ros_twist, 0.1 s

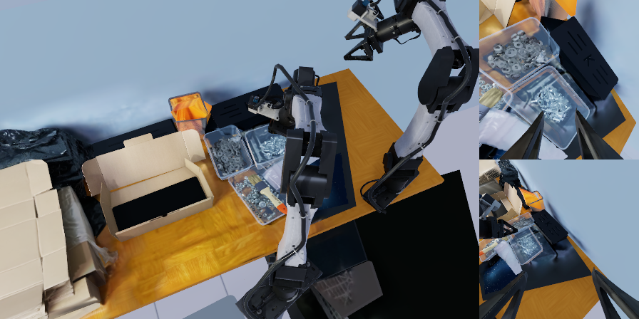R 326 -338 281, 63 46 -62, 57 -82 -3, 91. L 342 -60 135, 53 -3 -84, 46 -83 31, 42. Camera -134 499 999, 43 -38 -82, -67 -75 0

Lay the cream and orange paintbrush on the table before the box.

right_twist: {linear: {x: 0.000, y: 0.000, z: 0.000}, angular: {x: 0.00, y: 0.00, z: 0.00}}
right_gripper: {position: 0.092}
left_twist: {linear: {x: -0.086, y: 0.110, z: -0.018}, angular: {x: 0.34, y: 0.43, z: -0.50}}
left_gripper: {position: 0.042}
